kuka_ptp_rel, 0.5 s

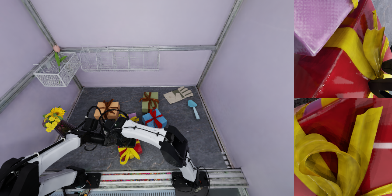R joints 65 118 101 -75 0 68, 165 45 86, -3 -3 -100, -7 -100 3, 35. L joints -13 72 31 -28 51 -5, 188 120 84, 3 -81 -58, -33 -56 76, 0. Camera -52 -64 791, 64 0 -77, -1 -100 -1

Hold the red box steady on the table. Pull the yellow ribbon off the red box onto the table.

R: PTP_REL {A1 0.08, A2 -0.24, A3 -0.37, A4 0.51, A5 0.30, A6 0.07}
R: GRIP(20.2)
